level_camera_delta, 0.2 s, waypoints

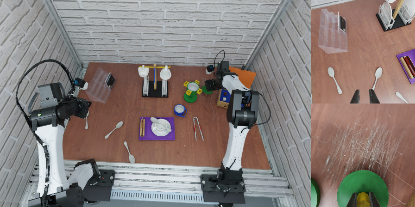R 323 877 684, -14 88 46, 97 2 25, 17. L -299 643 414, 23 70 67, 94 1 -34, 14. Camera 932, -1 84 54, 100 1 0

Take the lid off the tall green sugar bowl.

R507491506503503499494 L500500500500500500501
